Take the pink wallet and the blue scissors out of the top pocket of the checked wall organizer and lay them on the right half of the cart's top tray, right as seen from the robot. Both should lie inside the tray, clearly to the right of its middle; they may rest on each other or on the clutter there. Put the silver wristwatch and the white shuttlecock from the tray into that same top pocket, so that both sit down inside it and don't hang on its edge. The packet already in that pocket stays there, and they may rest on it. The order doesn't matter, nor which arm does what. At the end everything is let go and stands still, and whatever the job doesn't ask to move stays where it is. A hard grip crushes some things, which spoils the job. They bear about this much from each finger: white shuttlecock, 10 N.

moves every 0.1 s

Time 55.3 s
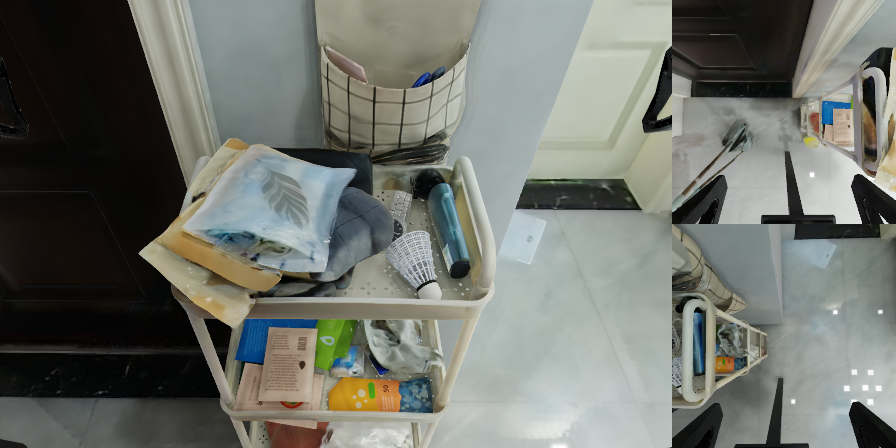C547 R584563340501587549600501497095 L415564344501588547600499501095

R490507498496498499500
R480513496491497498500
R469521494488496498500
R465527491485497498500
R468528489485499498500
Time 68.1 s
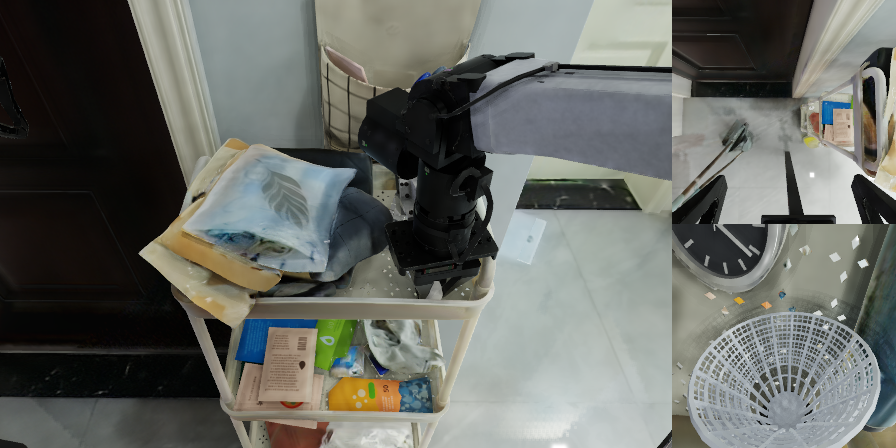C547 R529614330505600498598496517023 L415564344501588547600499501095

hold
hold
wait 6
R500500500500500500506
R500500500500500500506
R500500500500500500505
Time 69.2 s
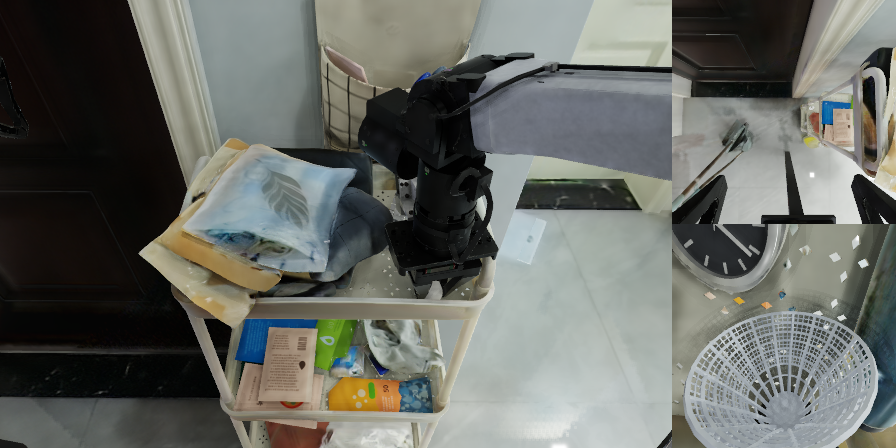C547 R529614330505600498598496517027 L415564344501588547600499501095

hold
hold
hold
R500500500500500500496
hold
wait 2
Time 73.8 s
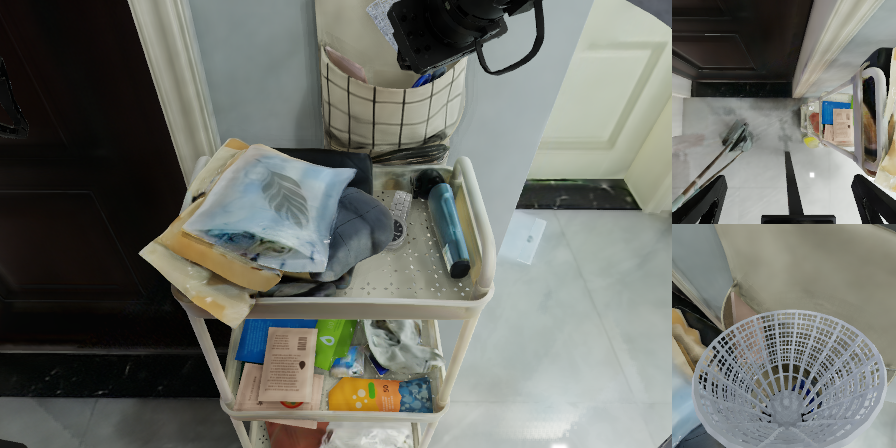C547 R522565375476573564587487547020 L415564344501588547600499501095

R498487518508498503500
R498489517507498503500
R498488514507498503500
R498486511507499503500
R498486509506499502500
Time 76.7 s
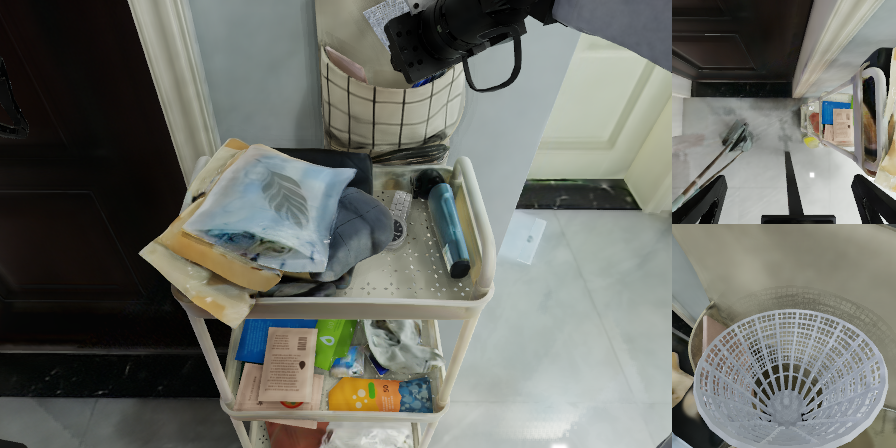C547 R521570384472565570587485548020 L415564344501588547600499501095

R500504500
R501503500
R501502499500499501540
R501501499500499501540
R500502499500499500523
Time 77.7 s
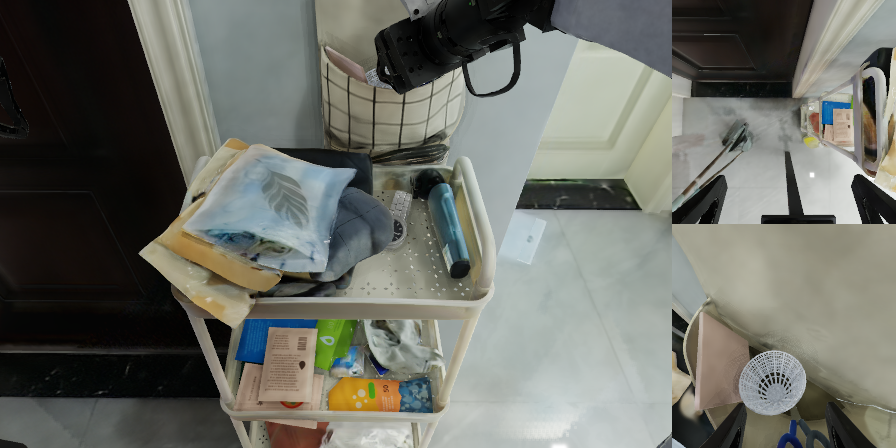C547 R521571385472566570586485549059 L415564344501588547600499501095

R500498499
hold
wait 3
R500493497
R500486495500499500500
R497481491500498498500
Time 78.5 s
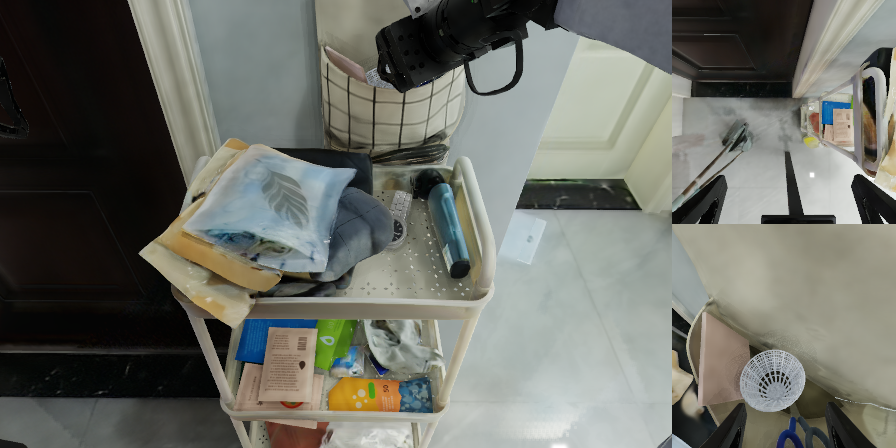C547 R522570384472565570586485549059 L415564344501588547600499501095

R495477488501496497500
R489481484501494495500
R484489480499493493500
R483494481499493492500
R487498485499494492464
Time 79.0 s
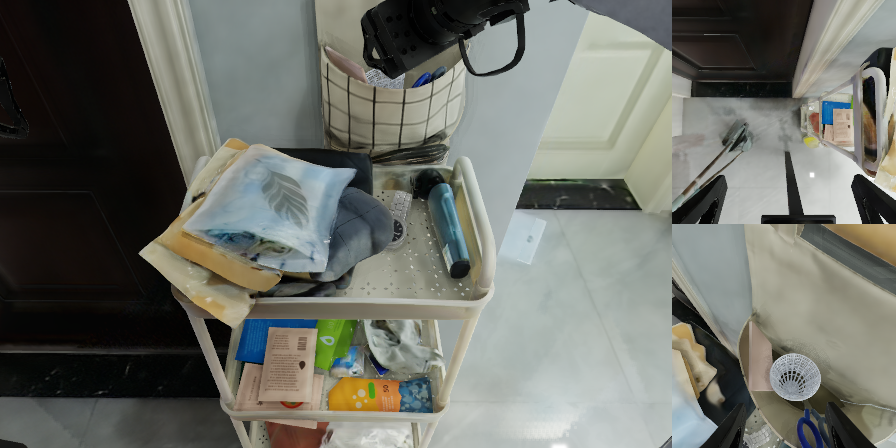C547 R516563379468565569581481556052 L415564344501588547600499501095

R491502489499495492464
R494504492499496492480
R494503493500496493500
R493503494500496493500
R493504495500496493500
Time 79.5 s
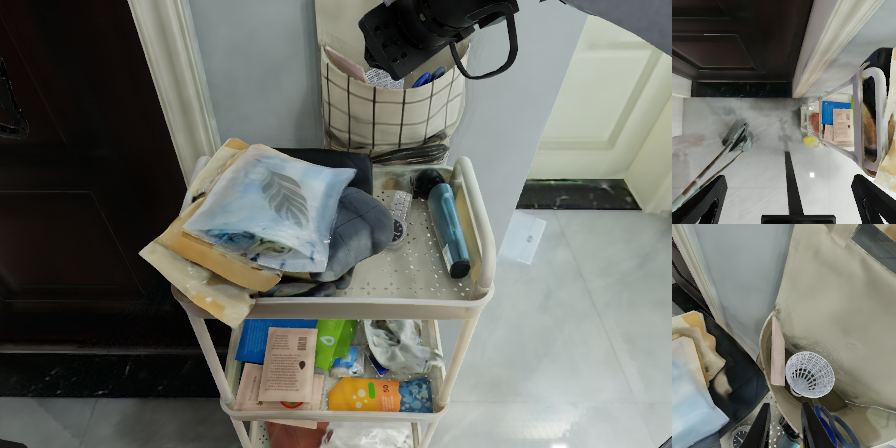C547 R513563376467567567576476561024 L415564344501588547600499501095

R493504495499496493500
R495503497499498495500
R497504499499499496500
R498506500499500496500
R498507501498500497500
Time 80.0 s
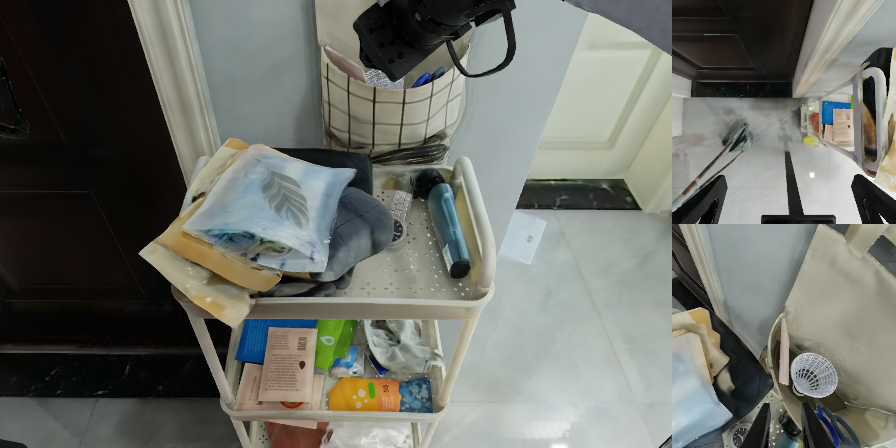C547 R512562375467567567573473563024 L415564344501588547600499501095

R498507501498500497500
R498507501498500497500
R498507501498500497500
R499507502
R500505501
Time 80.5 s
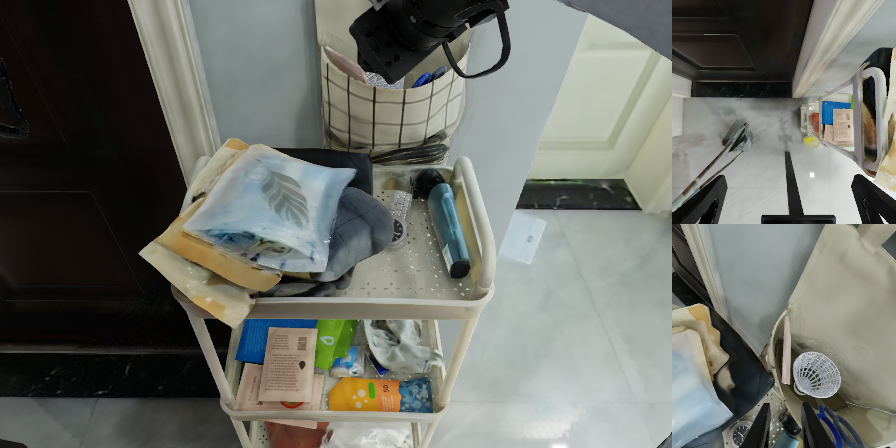C547 R511564375469569565572473563024 L415564344501588547600499501095

R500502501
hold
hold
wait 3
R497505504
R494509507
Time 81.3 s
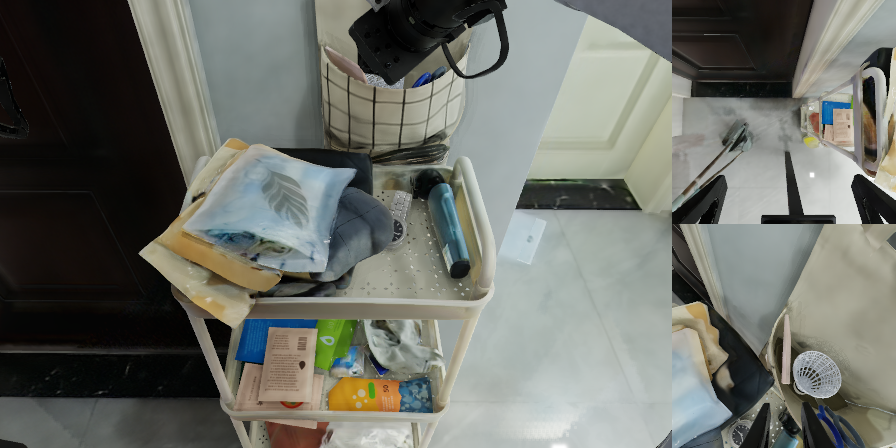C547 R511564375469570565572472564024 L415564344501588547600499501095

R493511508
R493510509
R494507509
R494507509
R495508508
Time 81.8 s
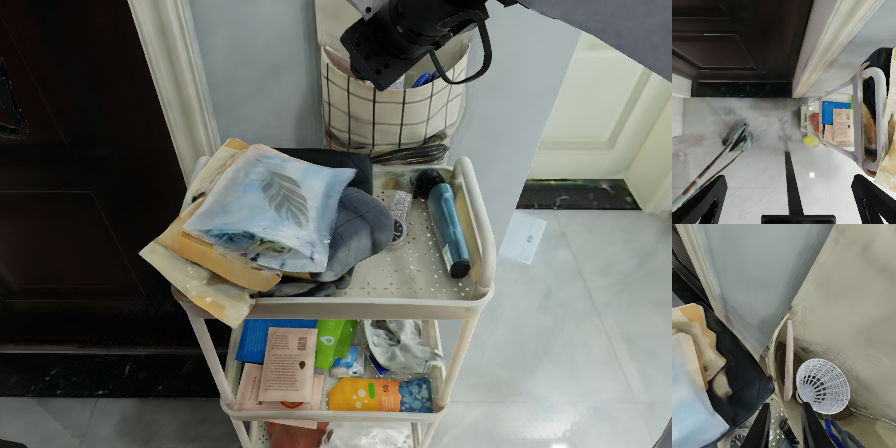C547 R509568378470570565572473564024 L415564344501588547600499501095

R495508508
R496507508
R497506506
R498505504
R499504503501501501495
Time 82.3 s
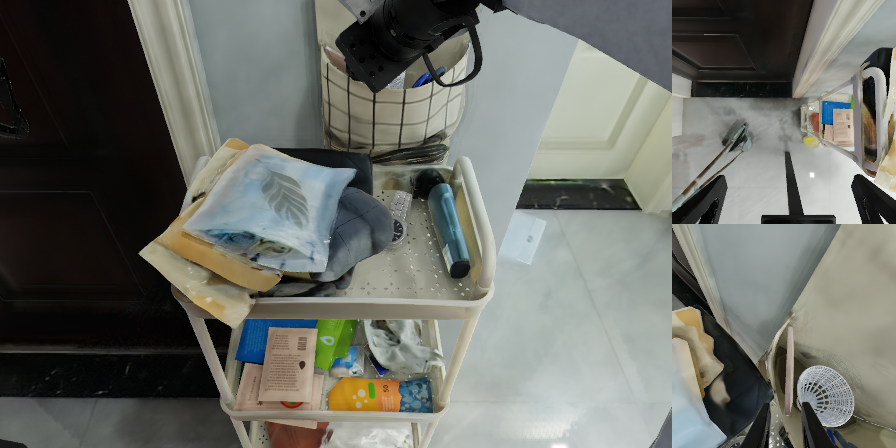C547 R508569379469569565572472564023 L415564344501588547600499501095

R499504503501501501495
R499505502500500501494
R500503501500500500494
R500501501500500501494
R500500501500500501494
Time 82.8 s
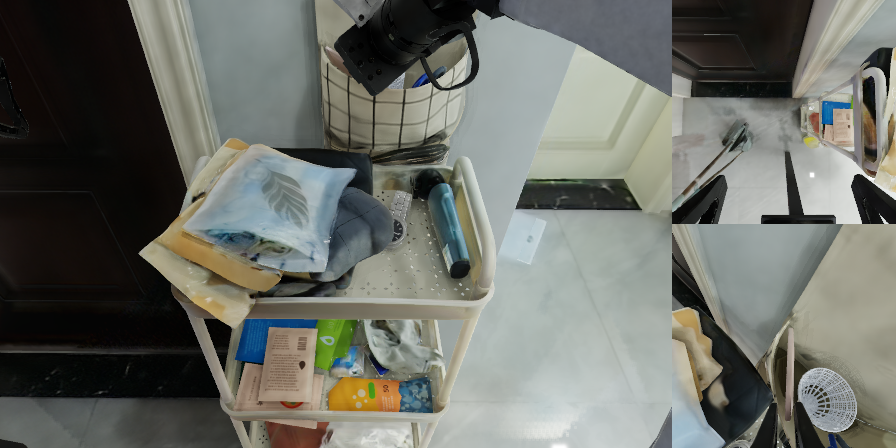C547 R508570380469569565572472563013 L415564344501588547600499501095

R500500500500500500495
R501500500500500500495
R501500500500500500495
R501500500500500500495
R500500499500500500495
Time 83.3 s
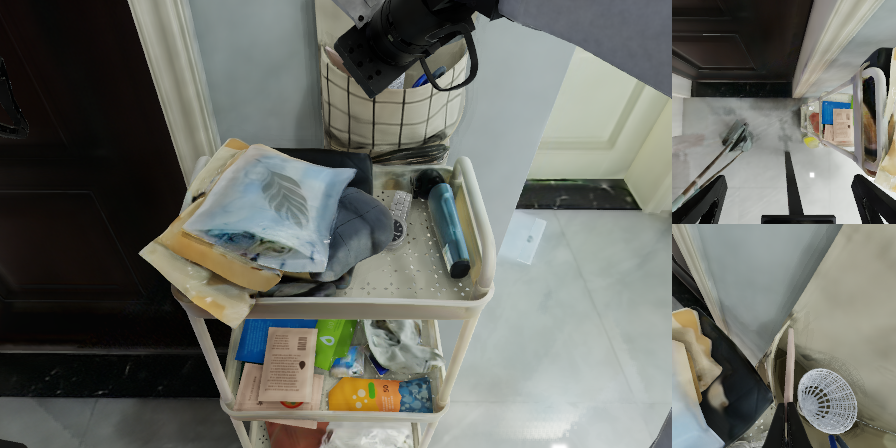C547 R508570380469569566572472563003 L415564344501588547600499501095

hold
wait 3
R501500499500500500507
hold
hold
hold
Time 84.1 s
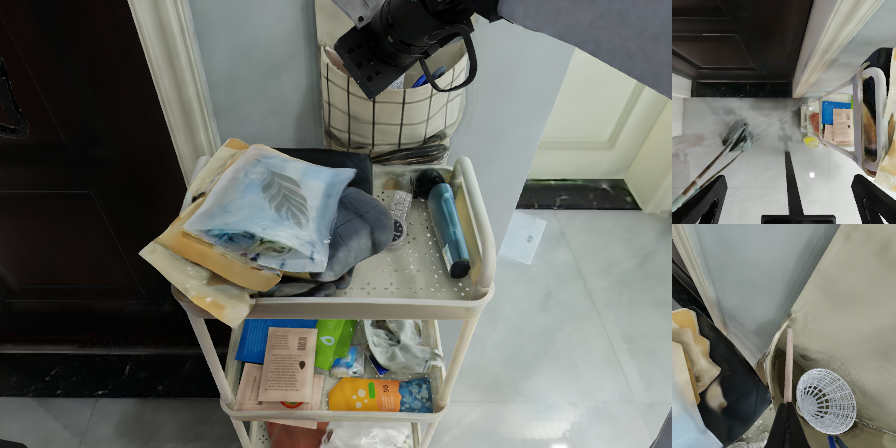C547 R508570380470569566573472563002 L415564344501588547600499501095

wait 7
R499492497
R498484496501501500500
R498475495502502500500
R496468495504503500500
R495463495506505501500
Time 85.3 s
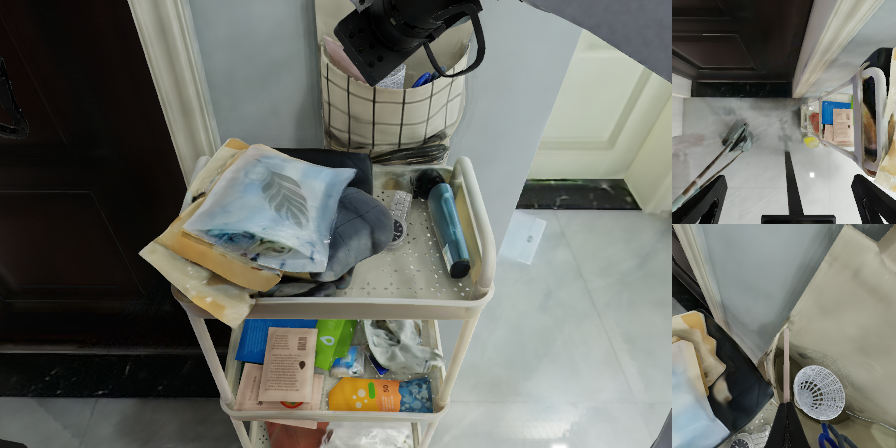C547 R508563378470568567572471562002 L415564344501588547600499501095

R496464495507507500500
R499470491507509498500
R501473488507510497500
R505482478508513495500
R509485468509515495500
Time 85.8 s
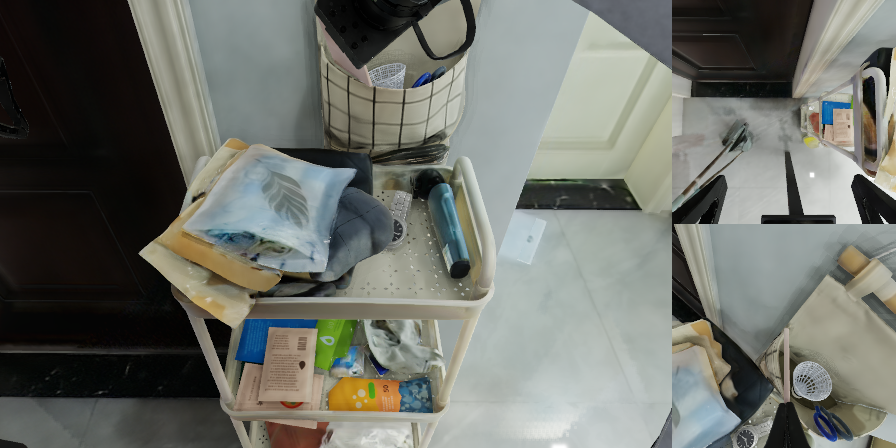C547 R505556371477565573575463556002 L415564344501588547600499501095

R512485469509515496500
R515491468508516496500
R515500469507517496500
R517509467506518495500
R515505477506515497500
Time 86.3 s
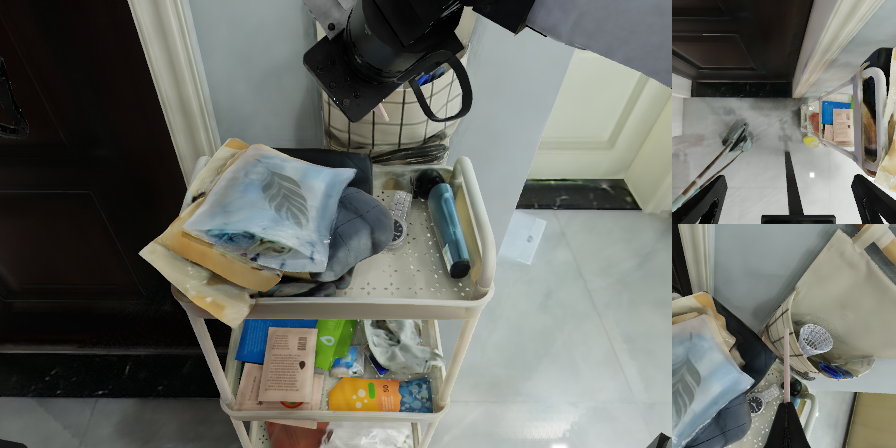C547 R507558355492562578577454545002 L415564344501588547600499501095

R518506480507516497500
R520509481508517497500
R522516476507517496500
R516511482507514497500
R519512485507515497500
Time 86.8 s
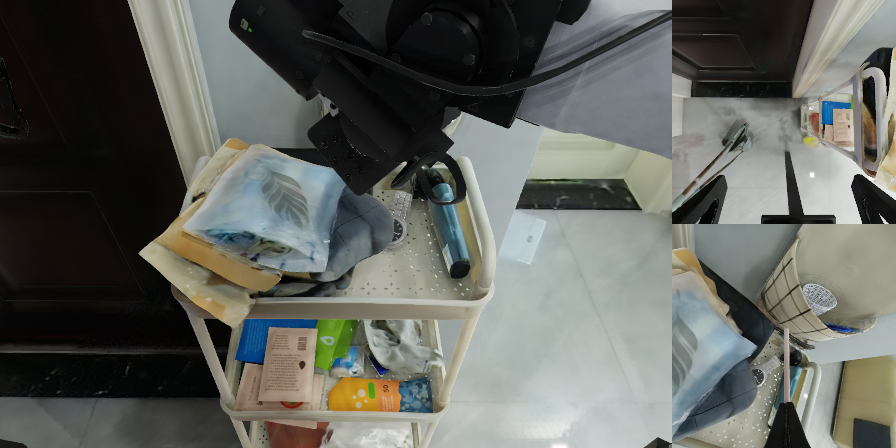C547 R512567345506561579578447534002 L415564344501588547600499501095

R520514486508516497500
R522522481507516496500
R518515486507513497500
R517515487507513497500
R517516487508514497500
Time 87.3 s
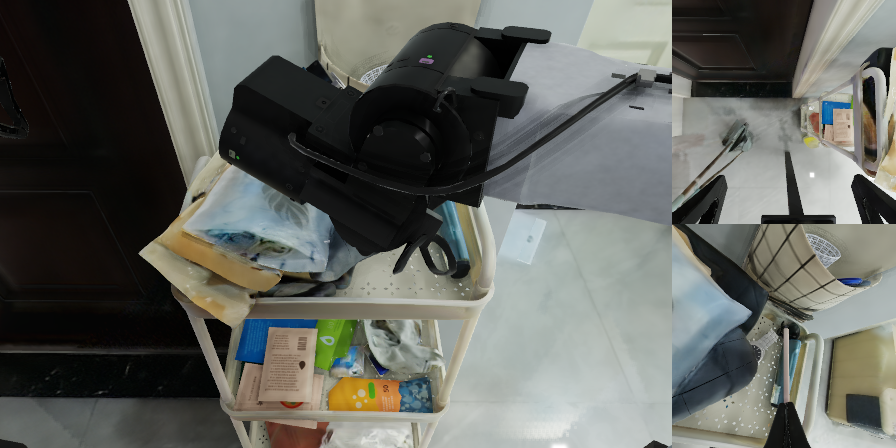C547 R517577337520559578579443523002 L415564344501588547600499501095

R516522484508513496500
R513520487507511495500
R510519492507510495500
R507515495507508496500
R506513496507506495500
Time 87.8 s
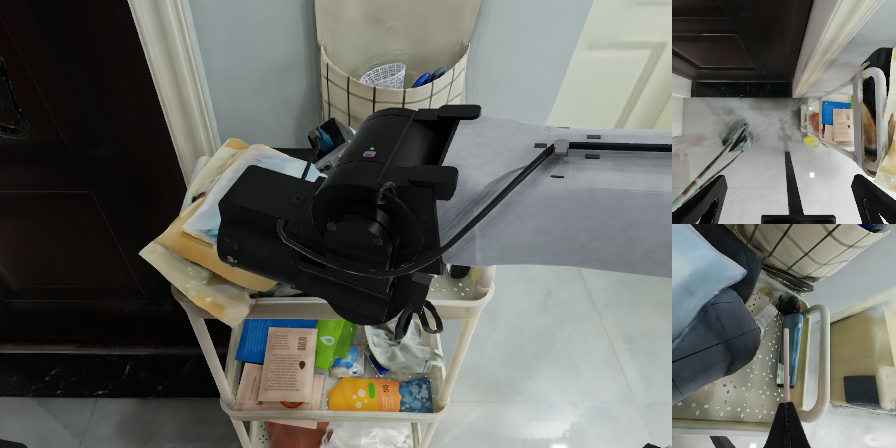C547 R520587331530557576580441513002 L415564344501588547600499501095

R504511497506505495500
R503508499506504495500
R503506500506503495500
R504504500506502495500
R503503500505502495500
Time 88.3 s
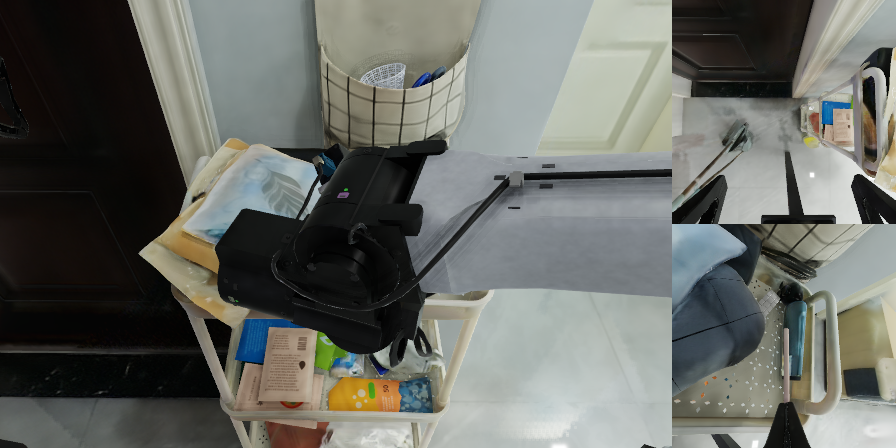C547 R521592329533557576580441509002 L415564344501588547600499501095

R502504500505502494500
R502504500505501494500
R503502501505501494500
R503498502505500494500
R501495503505500495500
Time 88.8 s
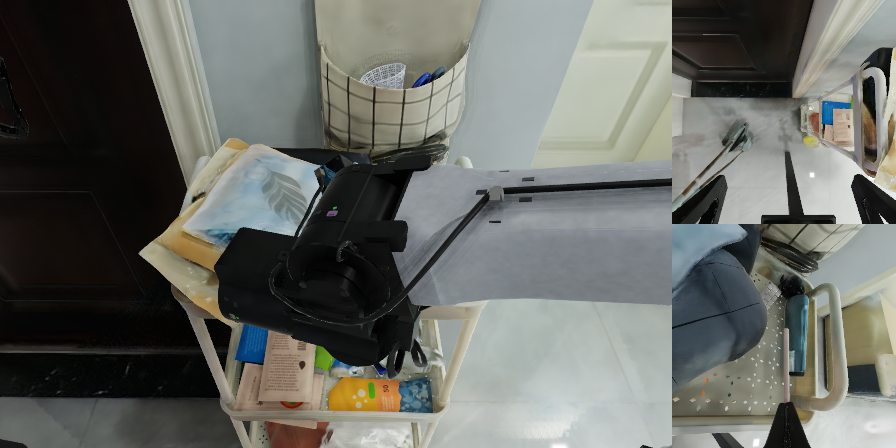C547 R521594328535556575580441508002 L415564344501588547600499501095

R501495503505500494500
R501495503505499494500
R501495503505499494500
R501495503504499495500
R501496502503500497500
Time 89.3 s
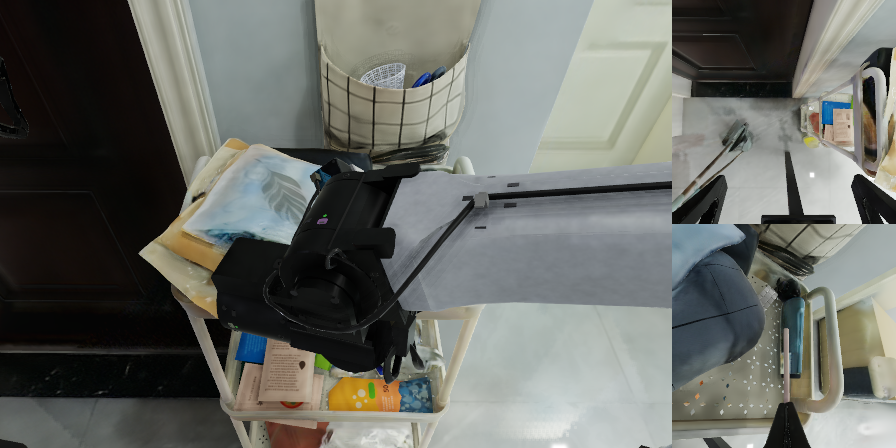C547 R522593328537553577578437506002 L415564344501588547600499501095

R500496502
R499497501
R498498501
R498499500
hold
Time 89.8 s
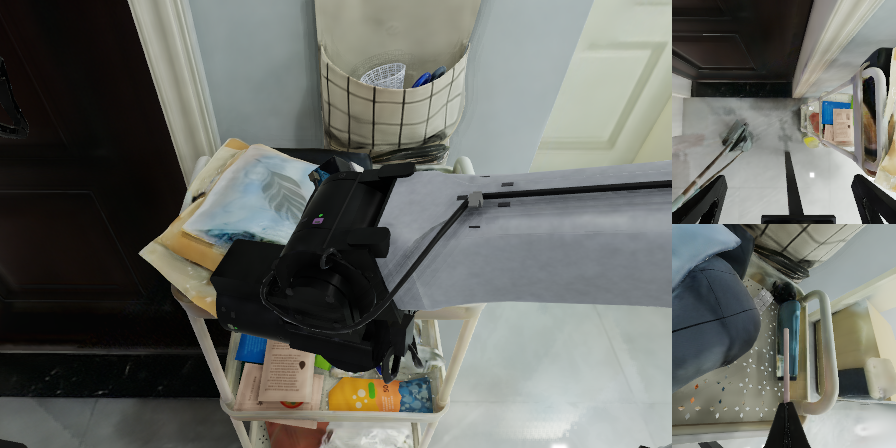C547 R522593329537551578577436505002 L415564344501588547600499501095

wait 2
R500507497
R500513496
R501516495
R503518496
R503517496
R502516497
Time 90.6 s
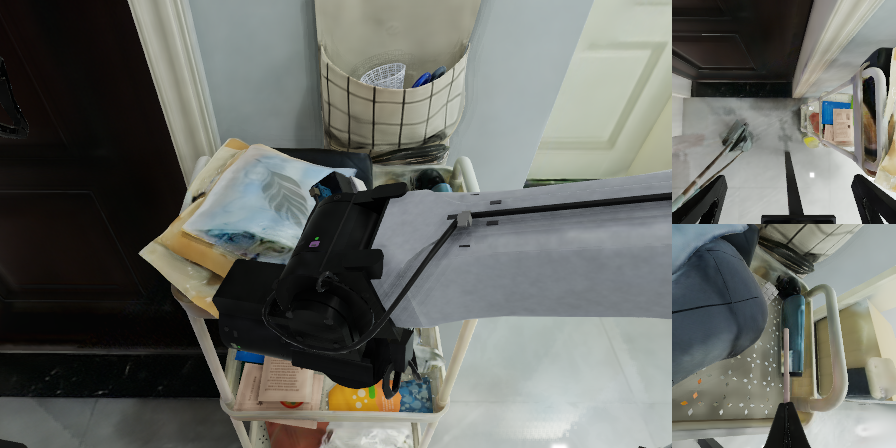C547 R522596328537551578577436505002 L415564344501588547600499501095

R502515497
R502516498
R502516498
R502514498
R501511498
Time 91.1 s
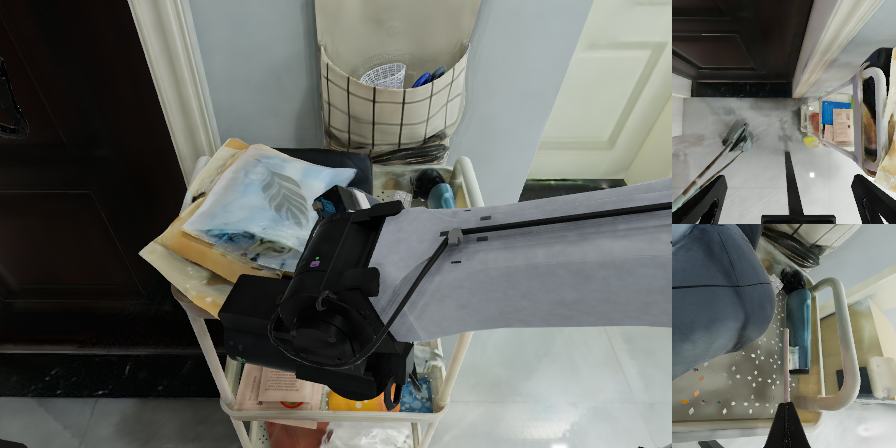C547 R522599327537551578577436505002 L415564344501588547600499501095

R501508498
R501507498499500500515
R502507498499500500515
R502507499499500500510
R502506499
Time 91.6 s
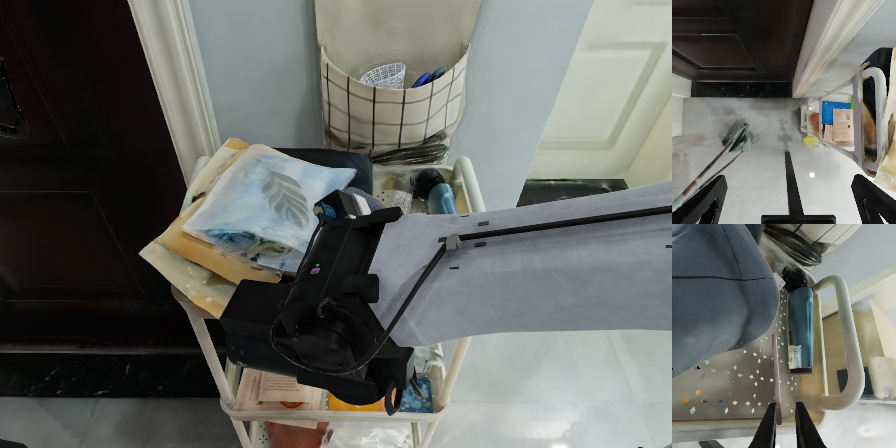C547 R522601327537551578577436505016 L415564344501588547600499501095

R501503499
R501502499
hold
hold
hold
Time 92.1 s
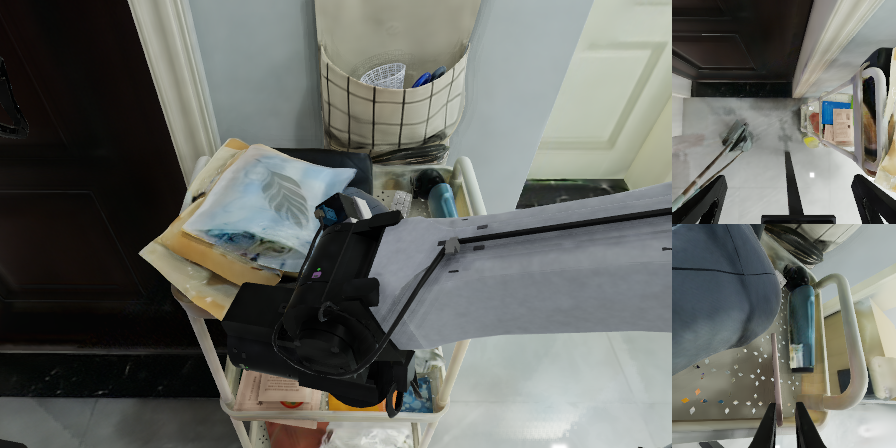C547 R523601327537551578577436505016 L415564344501588547600499501095

hold
R500488503501502503500
R499476507502505506500
R500466514505509511500
R501461519508513516500
R508464524510516518500
R510466526511517519500
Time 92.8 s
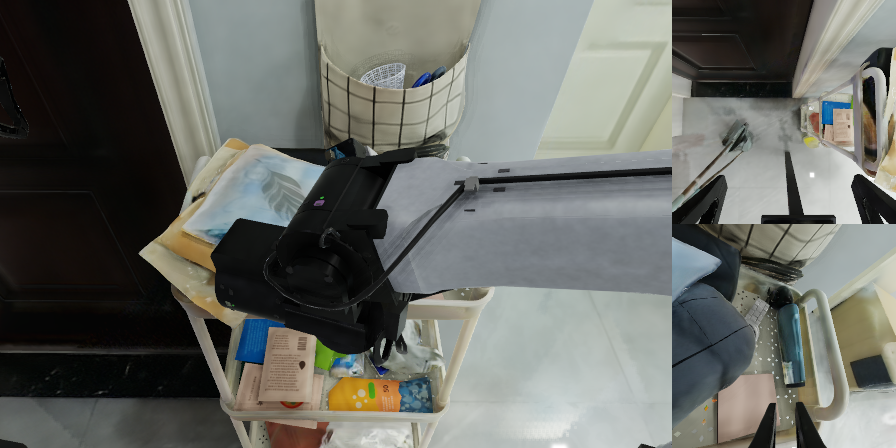C547 R522592332539551577586449491016 L415564344501588547600499501095

R510467527512517520500
R510466528513516520500
R509467529513516520500
R508467529514516521500
R507467530515516522500
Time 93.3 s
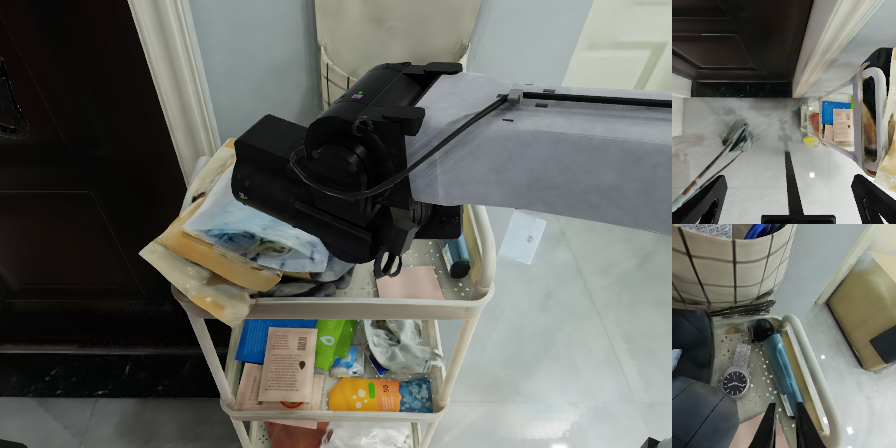C547 R525583343543552574590473467016 L415564344501588547600499501095

R506470530515516521500
R506472530514517521500
R505474531514517521500
R504476531513517521500
R505478529513517520500
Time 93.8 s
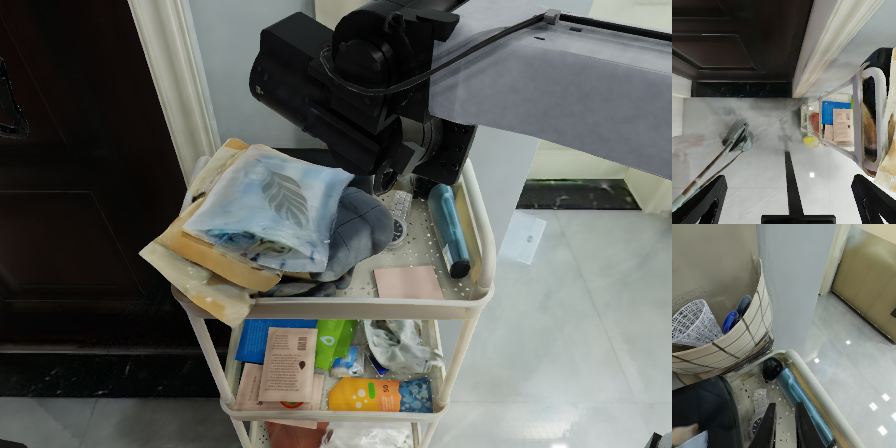C547 R527574354546551573584503446016 L415564344501588547600499501095

R504478529513517521500
R505479528512516521500
R506480529511516521500
R506481529511516521500
R505486524508514517500
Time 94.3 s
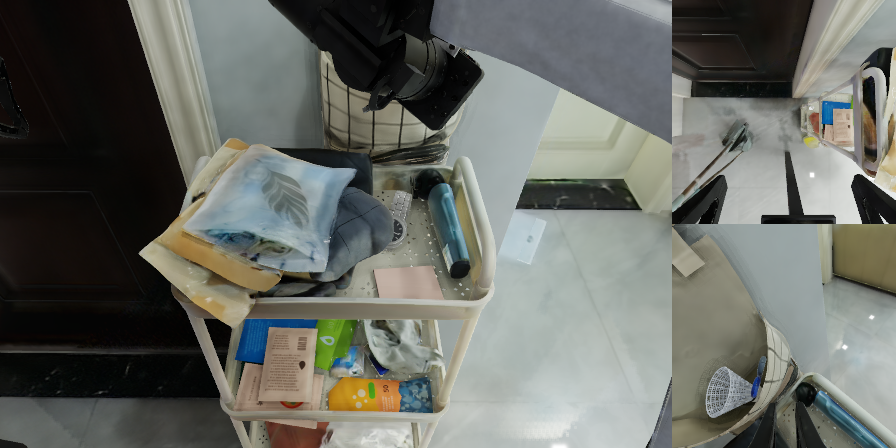C547 R528566366548551572567532433016 L415564344501588547600499501095

R503491517506510513500
R503495512503507509500
R502496509503506507500
R502495510503505506500
R503496510503505506500
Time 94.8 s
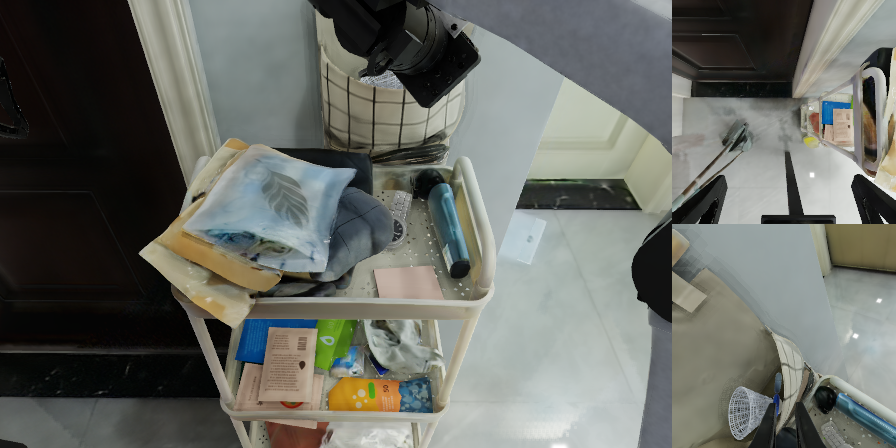C547 R529563370548553570557543429016 L415564344501588547600499501095

R503496510502505506500
R503496508502504504500
R502498506501503503500
R502500503
R501500503
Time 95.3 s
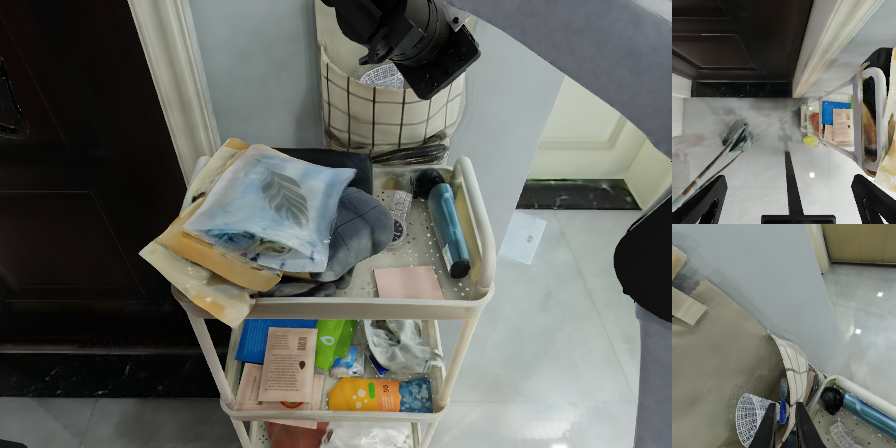C547 R529563371548553569553546428016 L415564344501588547600499501095

R501499504
R501499504
R501499503
hold
hold
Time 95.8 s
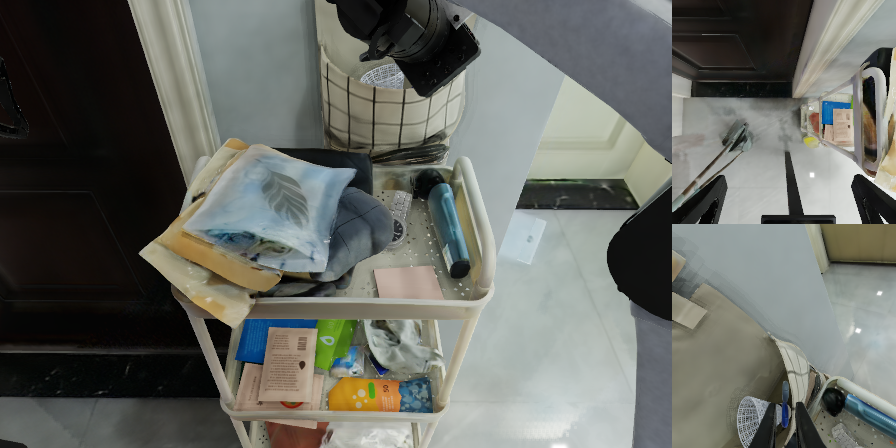C547 R529562372549554569551546428016 L415564344501588547600499501095

hold
hold
hold
R498503501496497505500
R497505501492494511500
R496507501488491515500
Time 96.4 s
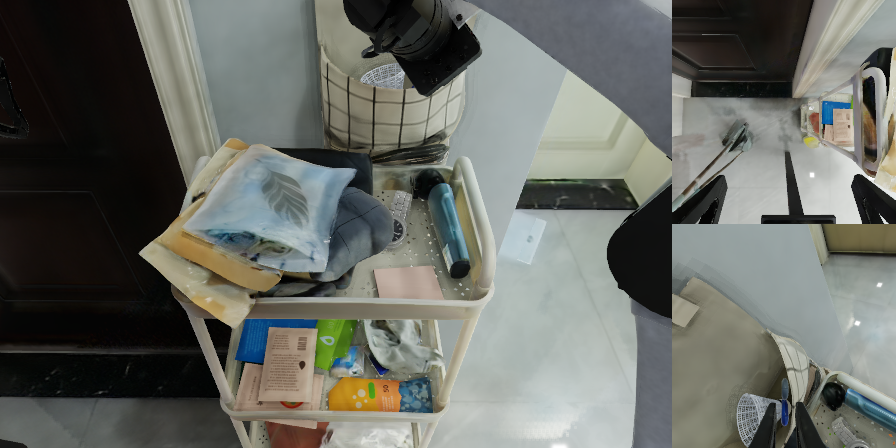C547 R529564373544559567550546426016 L415564344501588547600499501095

R494507500486489517500
R491505498485487518500
R489504496485486518500
R488506496485485518500
R487510496484485518500
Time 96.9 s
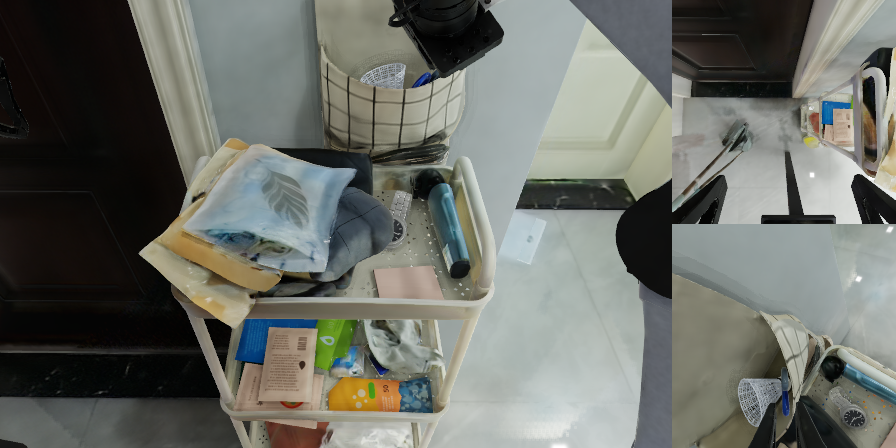C547 R529565373522577559547545424016 L415564344501588547600499501095

R486512496483485518500
R485512497483485518500
R486510495487487513500
R488507494492490508500
R490504493495493504500
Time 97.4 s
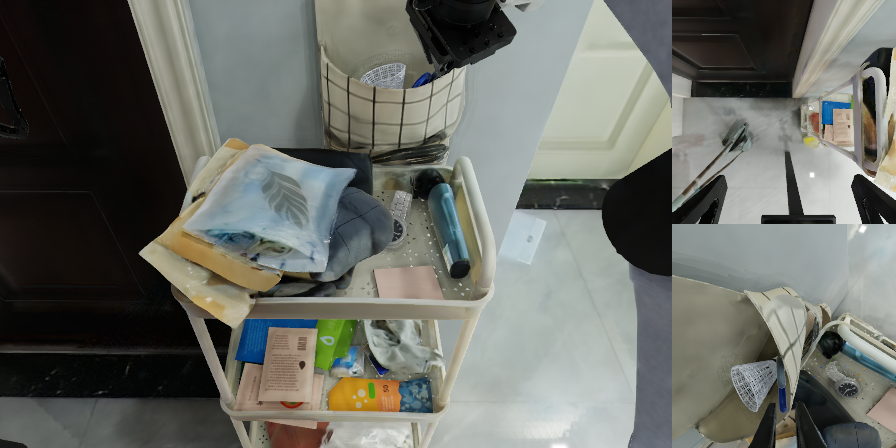C547 R528567374502588548546542422016 L415564344501588547600499501095

R492502495498495502500
R494500497499496501500
R495500498500496500500
R496500499500497500500
R497500499
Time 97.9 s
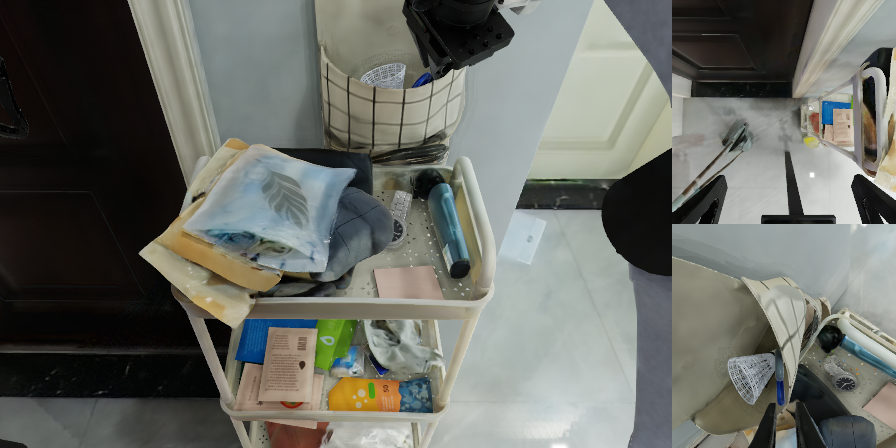C547 R527568373499589546548541422016 L415564344501588547600499501095

R498500500
hold
hold
hold
R500498500
R500498500
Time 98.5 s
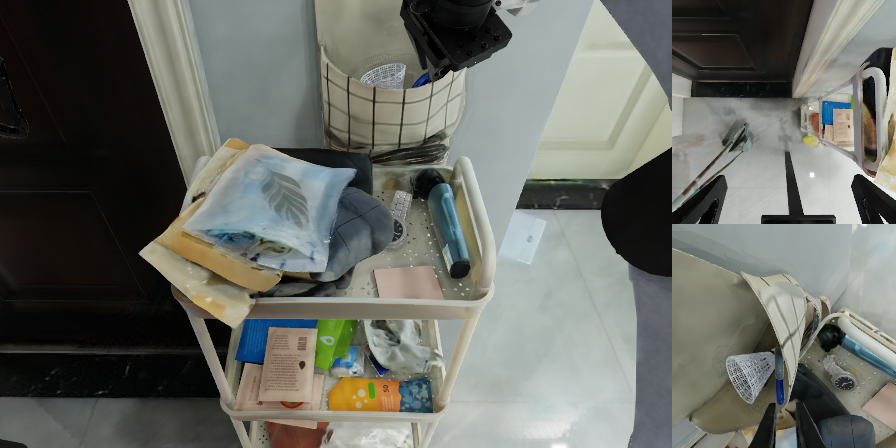C547 R526568373499589546549541423016 L415564344501588547600499501095

R500498500
R501497500
R501497500
R501497500
R501497500
R501498500
R501498500
R501498500
R501498500
R501498500
R501498500
R499498501502500500500
R498499503503499501500
R497502504
R497504504
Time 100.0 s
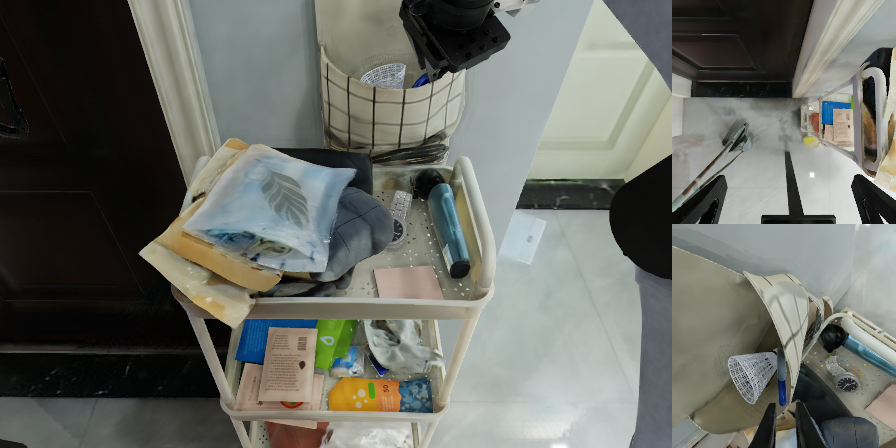C547 R526568373498588547549542423016 L415564344501588547600499501095

R496505505
R496506505
R497506503
R498505502
R498504501
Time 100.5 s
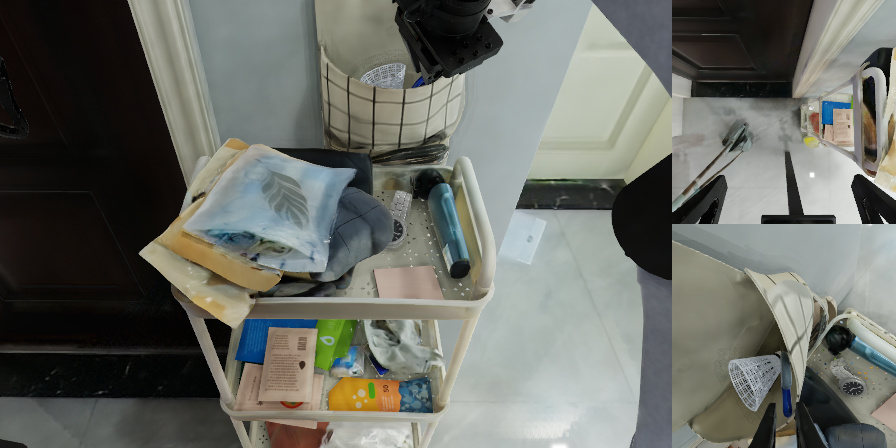C547 R525570375498588548548543424016 L415564344501588547600499501095

R499502500
hold
hold
hold
hold
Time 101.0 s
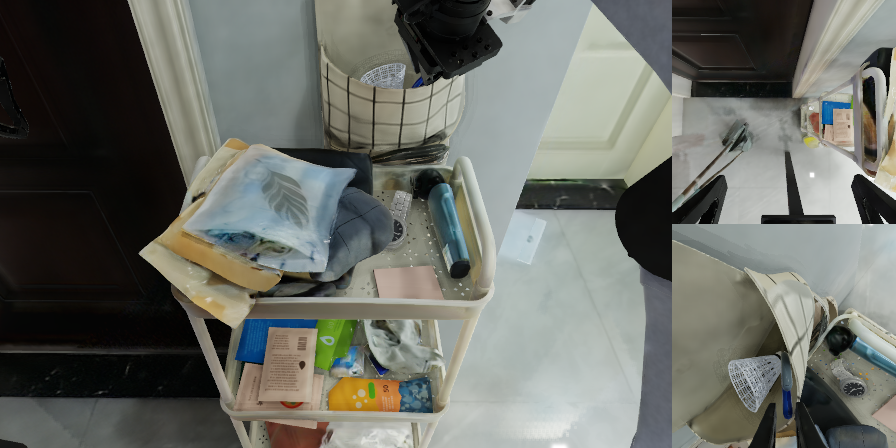C547 R525571375498587548549543424016 L415564344501588547600499501095

hold
hold
hold
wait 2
R500500500500500500495
R500500500500500500495
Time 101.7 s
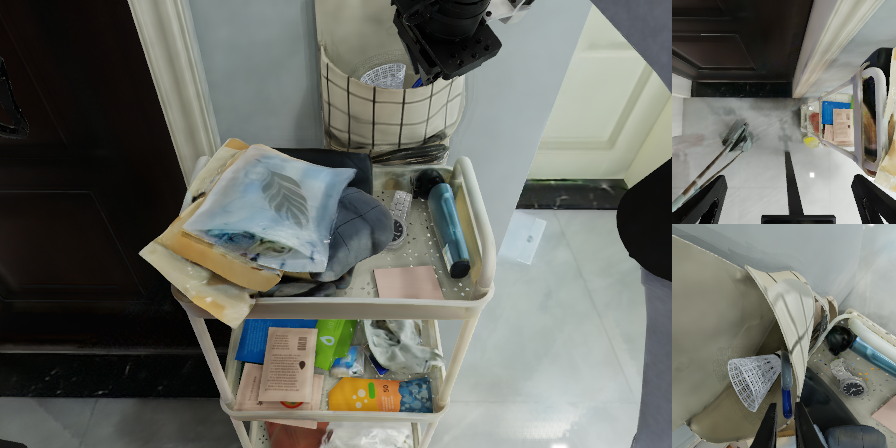C547 R525571375498587548549543424013 L415564344501588547600499501095

R500500500500500500493
R500500500500500500494
R500500500500500500495
R500500500500500500495
R500500500500500500495
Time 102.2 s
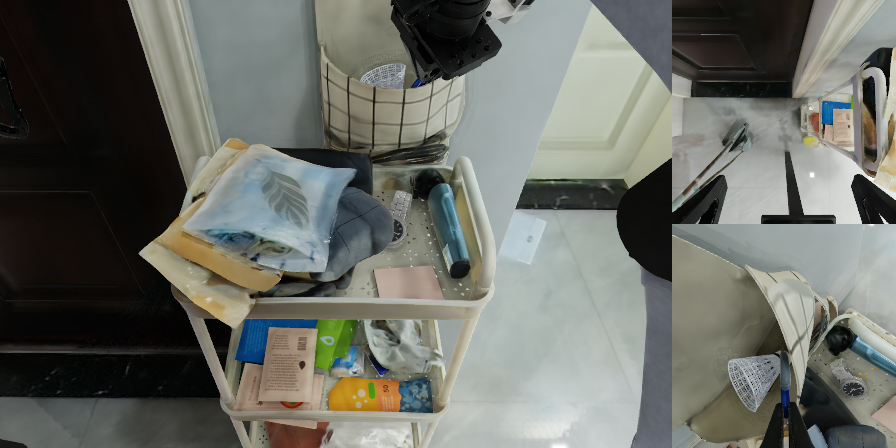C547 R525571375498587549549543424006 L415564344501588547600499501095

R500500500500500500495
R500500500500500500505
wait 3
R502493496501500500500
R503486493502500500500
R505479488505500500500
R506473485508500499500
R508467480513499499500
R507466478516499499500
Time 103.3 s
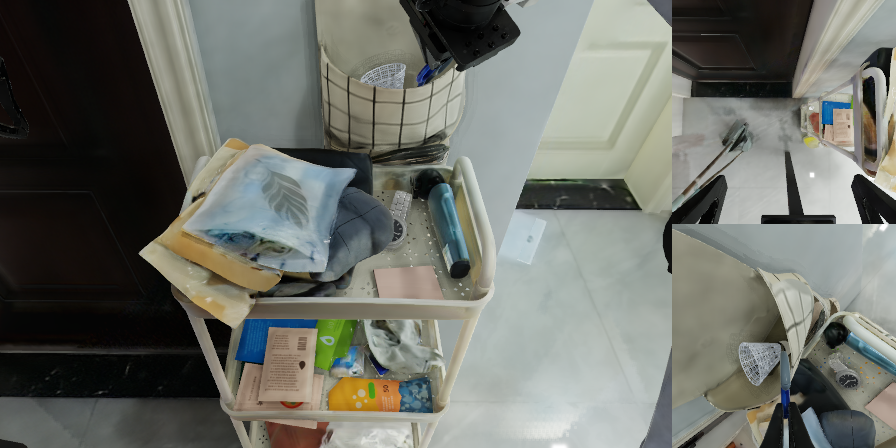C547 R526563368496583555550549429006 L415564344501588547600499501095

R506463471520498501500
R504460467523497502500
R503469464523497503500
R503478465522497503500
R502489481516499502500
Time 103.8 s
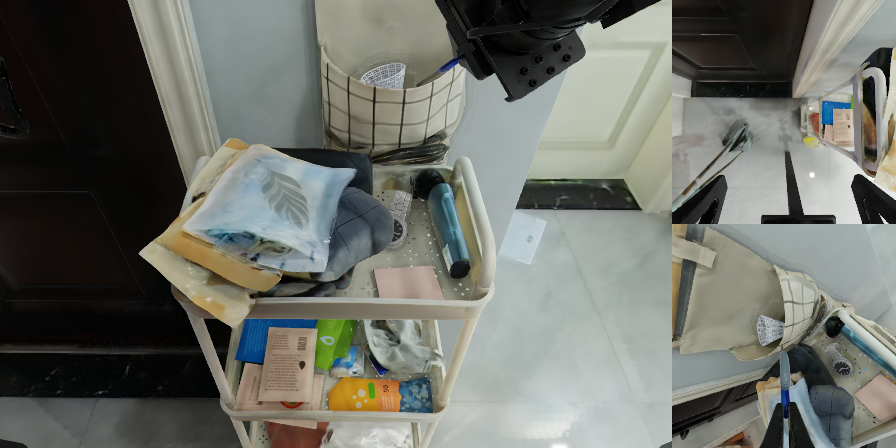C547 R528553349489567574554566448006 L415564344501588547600499501095

R502502489514500502500
R503512491513500502500
R504521486512498502500
R506520487512498503500
R507518493512499504500
